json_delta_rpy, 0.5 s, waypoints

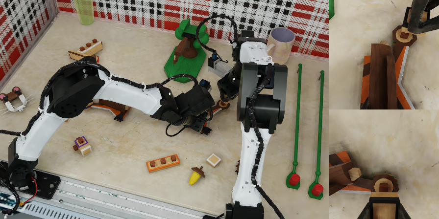R 426 -199 60, 12 20 -97, 83 -56 -2, 30. L 341 -122 38, 66 -21 -72, -31 -95 0, 27. Camera -397 -216 952, 62 17 -77, 27 -96 0

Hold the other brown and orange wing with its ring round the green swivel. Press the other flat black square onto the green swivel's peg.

{"right": {"position": {"x": 2.4, "y": 5.2, "z": -10.7}, "rotation": {"roll": -0.4, "pitch": -1.3, "yaw": -0.1}, "grip": 0.00}, "left": {"position": {"x": -0.1, "y": 0.1, "z": 0.0}, "grip": 0.00}}
